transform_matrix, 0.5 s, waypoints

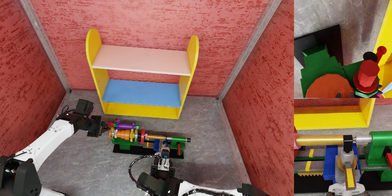R 217 -119 148, 92 -8 -38, -8 -100 1, 34. L 345 177 159, 34 -45 -83, 91 -6 41, 9. Camera -60 -33 882, 66 0 -75, 4 -100 3
right matrix: 0.381 -0.078 0.921 0.217 -0.020 -0.997 -0.076 -0.119 0.924 0.011 -0.381 0.148; gripper: 0.034
left matrix: 0.236 0.911 0.339 0.345 0.890 -0.063 -0.451 0.177 -0.389 0.408 -0.826 0.159; gripper: 0.009

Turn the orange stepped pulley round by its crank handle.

right matrix: 0.381 -0.078 0.921 0.217 -0.021 -0.997 -0.076 -0.119 0.925 0.010 -0.381 0.148
left matrix: 0.181 0.957 0.227 0.317 0.894 -0.065 -0.443 0.178 -0.409 0.283 -0.868 0.145; gripper: 0.000
